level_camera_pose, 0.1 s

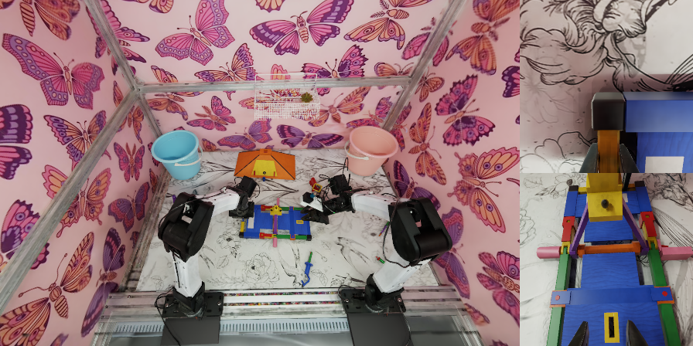R 164 790 415, -79 62 3, 7 4 100, 26. L -88 856 461, 1 96 27, 100 0 -5, 14. Camera 872, -1 78 63, 100 2 0
R541697354421562503507504600026 L478714365501596527600500495014

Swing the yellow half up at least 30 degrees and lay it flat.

R540698354419558504505500600026 L478714365501596527600500495000
